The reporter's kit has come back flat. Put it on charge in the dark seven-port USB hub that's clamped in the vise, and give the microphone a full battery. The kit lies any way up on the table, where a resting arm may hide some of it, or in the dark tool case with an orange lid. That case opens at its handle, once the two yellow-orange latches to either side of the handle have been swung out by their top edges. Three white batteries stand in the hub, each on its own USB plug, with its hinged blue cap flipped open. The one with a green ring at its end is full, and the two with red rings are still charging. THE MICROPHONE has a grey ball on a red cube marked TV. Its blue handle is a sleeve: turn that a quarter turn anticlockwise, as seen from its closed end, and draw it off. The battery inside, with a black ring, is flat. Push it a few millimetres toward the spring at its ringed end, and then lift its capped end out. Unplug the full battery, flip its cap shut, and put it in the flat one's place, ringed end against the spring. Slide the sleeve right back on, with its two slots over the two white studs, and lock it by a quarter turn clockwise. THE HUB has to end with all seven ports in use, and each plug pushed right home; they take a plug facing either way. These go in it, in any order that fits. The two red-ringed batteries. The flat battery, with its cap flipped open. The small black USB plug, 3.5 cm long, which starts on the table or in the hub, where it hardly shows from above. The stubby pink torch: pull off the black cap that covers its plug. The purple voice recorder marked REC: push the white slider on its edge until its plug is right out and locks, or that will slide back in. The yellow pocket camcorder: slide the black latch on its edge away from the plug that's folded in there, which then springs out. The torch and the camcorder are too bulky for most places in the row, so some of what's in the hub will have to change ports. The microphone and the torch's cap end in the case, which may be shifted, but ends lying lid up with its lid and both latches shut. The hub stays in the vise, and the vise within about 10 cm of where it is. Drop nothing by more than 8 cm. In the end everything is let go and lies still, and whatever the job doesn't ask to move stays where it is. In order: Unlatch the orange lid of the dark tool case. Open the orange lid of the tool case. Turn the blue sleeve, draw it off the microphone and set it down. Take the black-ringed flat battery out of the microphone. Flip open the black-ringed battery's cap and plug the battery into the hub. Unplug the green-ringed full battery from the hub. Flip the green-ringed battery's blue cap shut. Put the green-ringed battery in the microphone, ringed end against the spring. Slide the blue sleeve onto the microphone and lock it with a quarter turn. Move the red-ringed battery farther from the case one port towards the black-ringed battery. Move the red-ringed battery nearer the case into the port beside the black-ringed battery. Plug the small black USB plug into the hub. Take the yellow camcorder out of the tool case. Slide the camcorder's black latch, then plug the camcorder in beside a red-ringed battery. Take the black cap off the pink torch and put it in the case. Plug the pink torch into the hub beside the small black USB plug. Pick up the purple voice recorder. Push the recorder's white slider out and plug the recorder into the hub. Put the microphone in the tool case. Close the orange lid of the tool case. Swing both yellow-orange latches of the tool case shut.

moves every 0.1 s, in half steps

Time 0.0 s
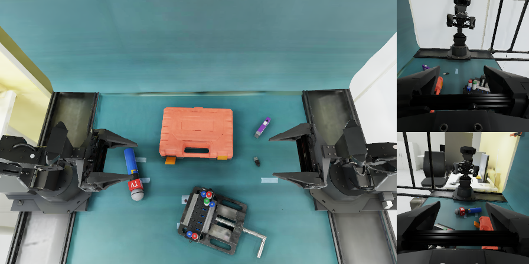C565 R542638299400494501501494600076 L460644300600506502502497400077

L522506489500504515500
L543510479502508531500
R503518503500502485500 L556510469503510540500
R505536509500504468500 L556510462503512540500
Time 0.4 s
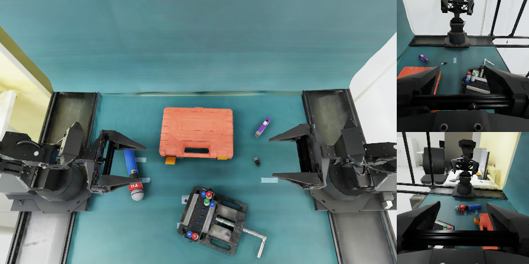C565 R542641299400501501501494600076 L466648297597525499499499400077

R513542510498504458500 L552510461503512540500
R520536510498504458500 L551510460503512540500
R529532509497504460500 L546510460503512540500
R533532509497504460500 L542510461505512541500
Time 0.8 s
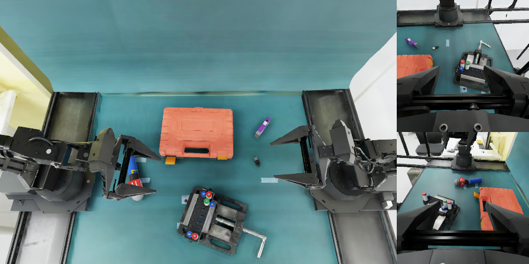C565 R546650300404528504502495600076 L474653292586550494493500400077

R540528508497504460500 L537510461506512539500
R545526505498504458500 L534510460507512537500
R553524502498504458500 L529510460507512537500
R558522502497502460500 L525510458508510538500
